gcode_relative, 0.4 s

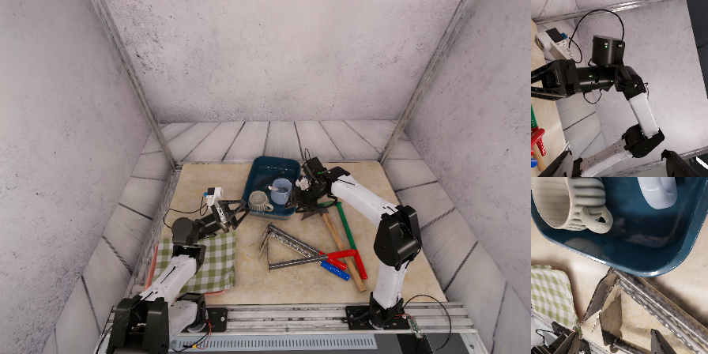R 349 -37 154, 5 54 -84, -7 -84 -54, 49. L 259 138 297, 40 -90 18, -22 10 97, 70. Camera -138 70 896, 66 0 -75, -1 -100 -1

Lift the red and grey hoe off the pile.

T1 G91 G1 X-46.9 Y-7.0 Z-7.7 A-8.3 B-7.9 C26.7 S49.5
T2 G91 G1 X0.0 Y0.0 Z0.0 A0.0 B0.0 C0.0 S70.2
